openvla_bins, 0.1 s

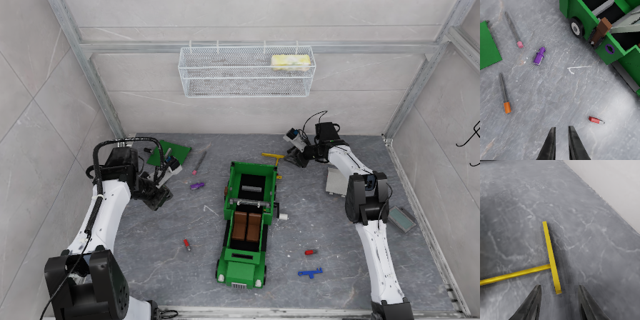R 194 -19 1134, -69 9 71, 49 -67 56, 38. L -218 105 843, 36 24 90, 73 54 -43, 15. Camera 899, 0 -63 -78

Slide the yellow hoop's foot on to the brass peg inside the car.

127 129 130 128 128 128 106 128 128 128 128 128 128 41
